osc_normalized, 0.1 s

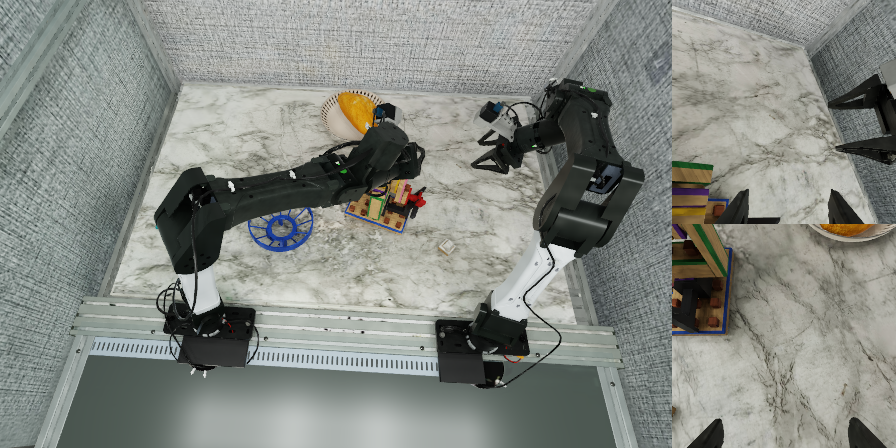R 395 -298 173, 22 62 -75, 94 -34 0, 70. L 332 -121 234, 68 -58 -45, -29 -77 56, 45. Camera -173 11 865, 46 3 -89, 6 -100 0

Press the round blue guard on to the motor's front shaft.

[0.000, 0.000, 0.000, 0.000, 0.000, 0.000, -0.50, 0.067, 0.121, -0.053, -0.010, 0.124, 0.058, 0.02]
